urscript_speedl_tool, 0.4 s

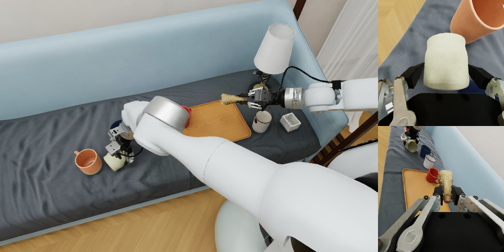R 193 725 605, -84 43 33, 7 -52 85, 22. L -315 934 441, -41 90 -16, -67 -18 72, 95. Camera 974, 0 84 55, 100 0 0

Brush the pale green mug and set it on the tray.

speedl(in_tool([0.000, 0.000, 0.000, 0.00, 0.00, 0.00]), a=5) # right
rq_move(255) # right
speedl(in_tool([0.000, -0.001, 0.001, 0.01, 0.00, -0.02]), a=5) # left
rq_move(141) # left
